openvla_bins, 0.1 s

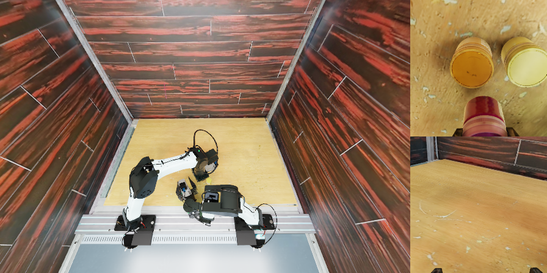R -120 254 820, -38 -68 63, 91 -38 14, 62. L -31 240 852, -1 60 80, 48 71 -52, 31. Camera 884, 0 -62 -79

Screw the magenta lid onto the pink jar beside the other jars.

128 128 128 128 128 128 174 129 129 130 127 128 128 50
